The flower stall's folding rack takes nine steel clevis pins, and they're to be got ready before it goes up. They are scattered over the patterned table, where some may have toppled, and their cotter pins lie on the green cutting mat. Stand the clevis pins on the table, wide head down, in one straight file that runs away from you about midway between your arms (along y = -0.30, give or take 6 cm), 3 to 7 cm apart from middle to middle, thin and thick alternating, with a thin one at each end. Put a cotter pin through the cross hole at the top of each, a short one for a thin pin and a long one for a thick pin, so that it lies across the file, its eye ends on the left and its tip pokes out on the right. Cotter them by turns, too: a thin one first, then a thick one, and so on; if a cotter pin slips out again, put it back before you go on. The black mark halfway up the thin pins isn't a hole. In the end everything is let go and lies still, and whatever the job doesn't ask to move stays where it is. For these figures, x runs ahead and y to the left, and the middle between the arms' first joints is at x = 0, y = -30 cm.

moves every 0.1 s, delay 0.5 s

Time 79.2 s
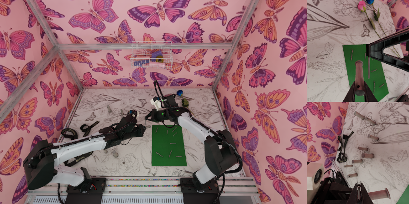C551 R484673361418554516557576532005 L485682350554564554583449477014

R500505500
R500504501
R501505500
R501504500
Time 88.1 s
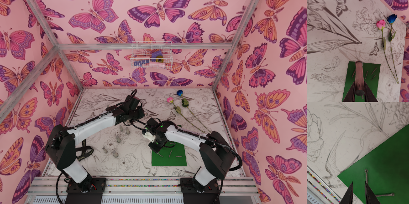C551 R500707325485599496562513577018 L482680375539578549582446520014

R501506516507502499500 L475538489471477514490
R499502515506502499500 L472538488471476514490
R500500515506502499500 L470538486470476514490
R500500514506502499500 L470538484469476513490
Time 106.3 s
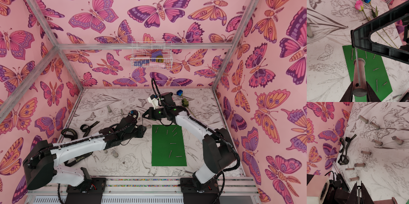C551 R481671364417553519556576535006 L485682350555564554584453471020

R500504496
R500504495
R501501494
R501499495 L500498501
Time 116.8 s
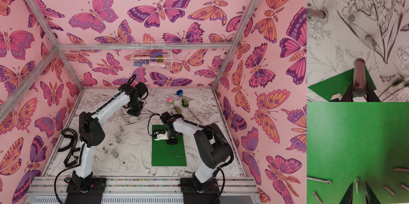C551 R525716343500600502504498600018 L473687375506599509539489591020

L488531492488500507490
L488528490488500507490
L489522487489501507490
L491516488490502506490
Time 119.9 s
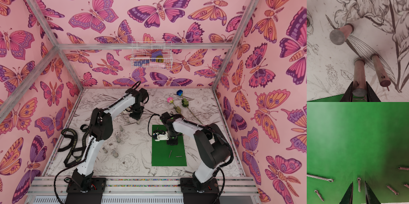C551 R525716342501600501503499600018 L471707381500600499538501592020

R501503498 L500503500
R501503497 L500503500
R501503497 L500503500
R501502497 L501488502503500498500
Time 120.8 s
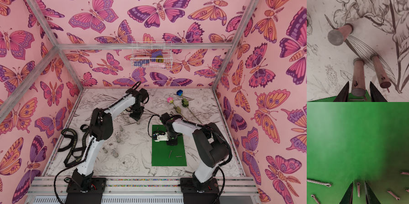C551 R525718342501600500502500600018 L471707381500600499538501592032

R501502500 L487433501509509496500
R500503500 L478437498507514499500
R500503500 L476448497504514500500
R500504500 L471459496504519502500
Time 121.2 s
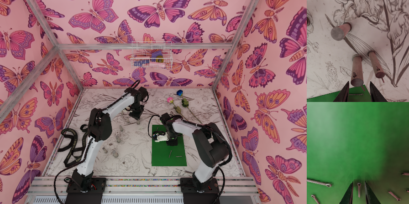C551 R525718342500600500501500600018 L471700382503600503539496592032

R500505500 L468469494503523503500
R500504500 L465480493501526505500
R500503500 L464486495500528505500
R500503500 L472503496497523505500
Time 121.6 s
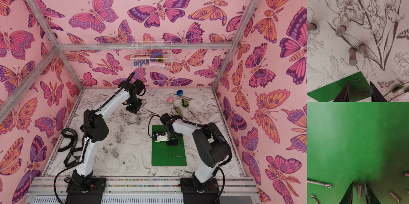C551 R525719342500600500501500600018 L468686384507599509547489588032

R500503501 L480516496495519505500
R500503500 L488522496494514505500
R500503500 L494523499497509503500
R500503500 L498524502500506502500
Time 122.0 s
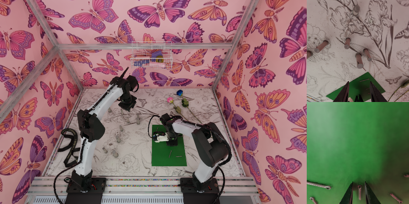C551 R525719342500600500501500600018 L458682384505600507564492576032

R500503500 L499525502501503501500
R500503500 L501517506503502500500
R500503500 L502508508505501499500
R500503500 L502503508505501499500
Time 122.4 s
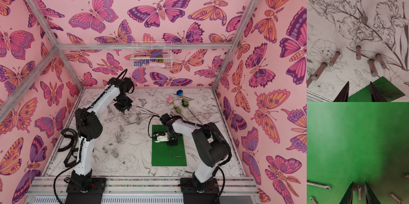C551 R525719342500600500501500600018 L452688382501600499575500566032

R500503500 L501504506504501500500
R500503500 L500503505504500500500
R500503500 L500504504504500500500
R500503500 L500504503503500500500
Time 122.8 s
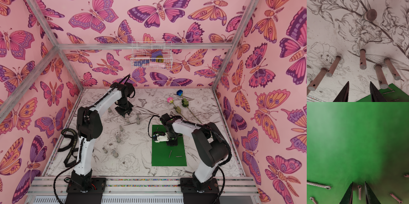C551 R525719342500600500501500600018 L452697381500600496577503564032

R500503500 L500499504504500500500
R500503500 L500494505504500500500
R500503500 L500493504504500500500
R500503500 L499493503503500500500
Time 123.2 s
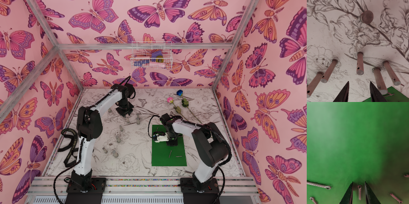C551 R525719342500600500501500600018 L452701382500600496577502564032

R500503500 L499493503503500500500
R500503500 L499493502
R500503500 L499493502
R500503500 L499493501
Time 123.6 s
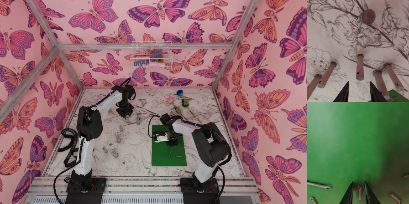C551 R525719342500600500501500600018 L452702382500600497577502564032

R500503500 L499493501
R500503501 L499493501
R500503501 L500494501
R500503500 L500497500
R500503500
R500503500
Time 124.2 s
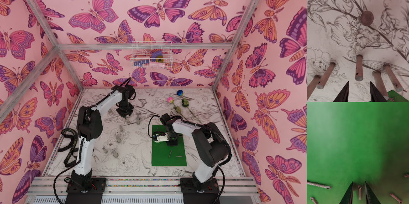C551 R525719342500600500501500600018 L452702383500600498577501564032

R500503500
R500503500
R500503500 L500505500500493500500
R500504500 L500508501500486500500
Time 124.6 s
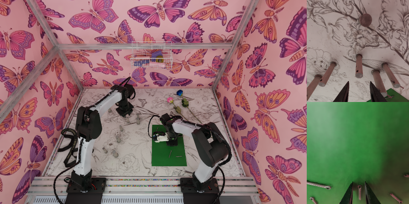C551 R525719342500600500501500600018 L452700383500600500577500564032

R500504500 L499511501500480500500
R500504500 L499512502501476500500
R500504500 L500515502501482500500
R500504500 L500516503501487499500
R500504500 L501511504501493499500
R500504501 L501506504501495499500
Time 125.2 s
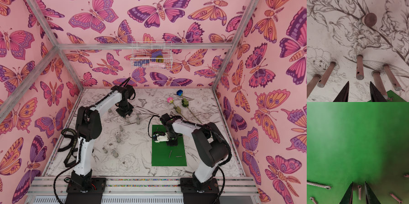C551 R525719342500600500501500600018 L452702382500600499572501570032

R500504501 L501502503501496499500
R500504500 L500502502500497500500
R500504500 L500502501
R500504500 L499502500
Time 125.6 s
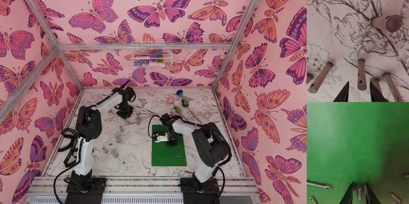C551 R525719342500600500501500600018 L452707382499600499562501578032

R500504500
R500504500
R500504500500500500482 L499502500499499500468
R500504500500500500482 L499502500499500500468
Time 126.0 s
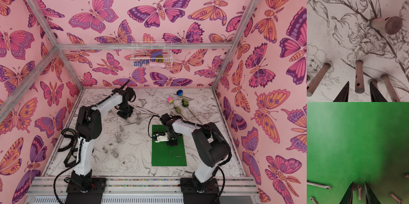C551 R525719342500600500501500600018 L452707383500600500561500579032

R501504501500500499494 L500502500499500500487
R501504501 L500502500500500500487
R501504501 L500502500500500500487
R501504501
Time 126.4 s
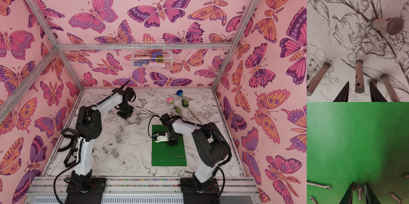C551 R525719342500600500501500600007 L452707383500600500560500580014

R500481501500502501497 L501484499500501499490
R498458502500503502497 L503466497501503498490
R494444504501507505497 L507464494503506496490
R489434508503510508497 L511469489505509495490
R489436506503513510497 L513476483506512494490
R495455500500511507497 L511482486505510495490
R495458499499512507497 L517484490507512493490
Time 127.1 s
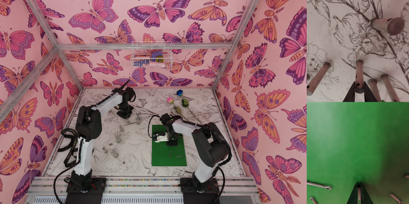C551 R525718341500600499501501600005 L452705383500600500559500580014

R494454500499513508497 L520485492509513492490
R490444504500515511497 L521485489510514492490
R491451505502512510497 L518484493509512493490
R490452503501515512497 L522480493512514491490
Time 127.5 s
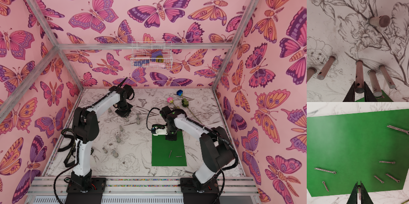C551 R521702345492600503509498600005 L452698380503600503563496577014

R488452503499517513497 L524480492514516490490
R490458503500515512497 L521484491511514492490
R486463506500517514497 L525480491513516492490
R485471505498518516497 L527479493516517491490
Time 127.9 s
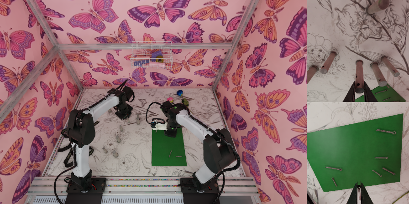C551 R518692347486599503520500598005 L455697376507599507570490571014

R482473509498521518497 L528480487517519490490
R478473514499522521497 L530477487519520490490
R475474517499523522497 L532476490521520489490
R474476518499523523497 L533478491522520489490
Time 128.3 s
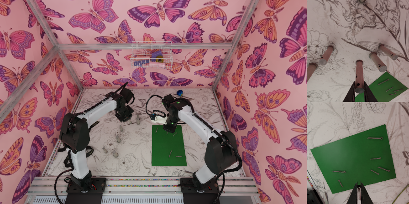C551 R515684348477597504533504594005 L458694373514598514576481562014

R475479517498522523497 L533480491522520490490
R475481516496522524497 L533479492523519490490
R475479516496521524497 L534479493524519490490
R474476518496520525497 L533478494525518490490
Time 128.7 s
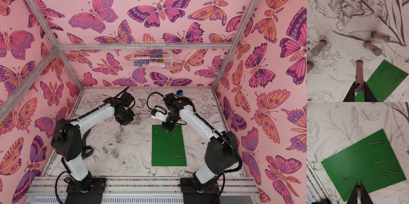C551 R511682350465593504549515586005 L463691366522595523583470547014

R474473519495520525497 L533477494526518491490
R474471519495519525497 L533476495527517491490
R475469519494518525497 L533475496528516492490
R475468518493517525497 L532473496529515492490
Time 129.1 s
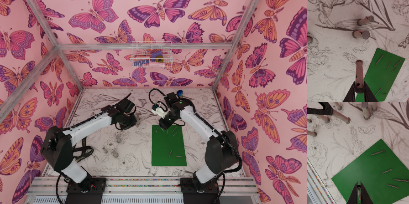C551 R505682354451587507563530572005 L469690359532590531587460528014

R475465519492517526497 L532472496529515492490
R476465518492515525497 L530471497529513491490
R481468515495511520497 L526471501524510491490
R482474511498508516497 L521472506519506492490
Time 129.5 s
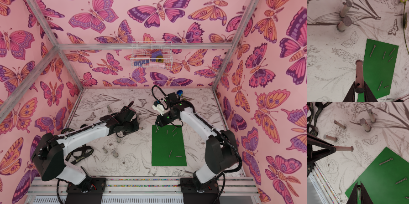C551 R499681358437577511568548556005 L476689353541583539588453507014

R483481507499506512497 L516473510515504492490
R484485504500504510497 L513475509512503493490
R484484503501503509497 L512478507511503493490
R484483503503502509497 L511479506510503494490
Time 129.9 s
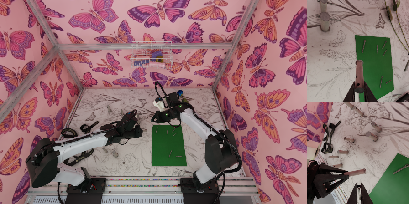C551 R494676361426566514565565539005 L481689348548575546587452487014

R484484503503502509497 L511479506509503494490
R485484503503502509497 L511480505508502494490
R487483503504501508497 L509484504506502495490
R489481505505501507497 L507489503504501496490
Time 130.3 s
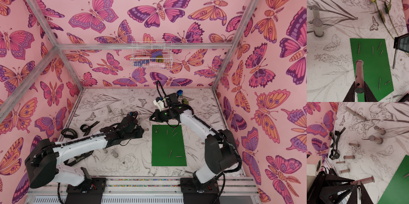C551 R491676362423562515563571531005 L482687349549572549586452483014

R492480505505500506497 L504494503502500497490
R493480505505500505497 L502498501
R494481504505500505497
R494481504506499505497
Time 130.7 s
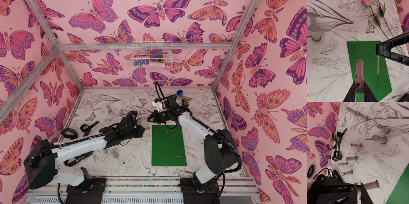C551 R488678361421559516561574528005 L484683350553567552584450479014

R494482503505499504497 L499502499
R496485502505499503497 L499502499
R497487502504500502497 L499502499
R499487502503500502497
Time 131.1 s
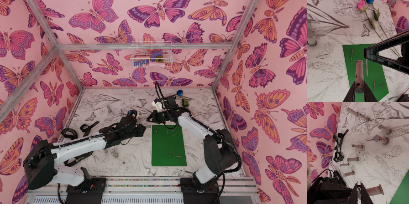C551 R488677362420558516560575527005 L485682350555564554583449477014

R499489502503500502497
R500491502
R500495501
hold
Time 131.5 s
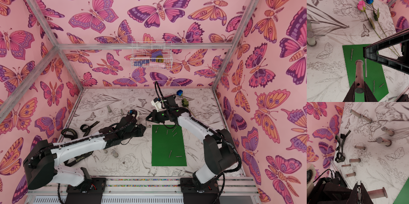C551 R486676362419556517558576529005 L485682350555564554583449477014

hold
hold
hold
R497505500498501499497
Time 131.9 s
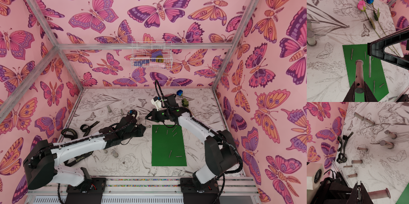C551 R486673362418554518557576531005 L485682350555564554583449477014

R494509500497502499497
R491511500497502499497
R492513501497502499497
R496516500498503498497
R498519499497503497497
R500520498497502497497
R501521498497502496497
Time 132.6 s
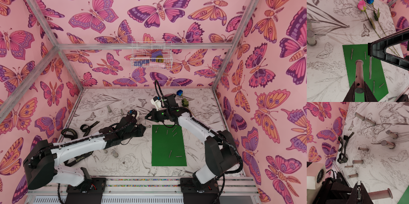C551 R485672362417553518556577531005 L485682350555564554583448478014

R503521499497502496497
R503520499497502496497
R503521498496502496497
R503521498496502496497
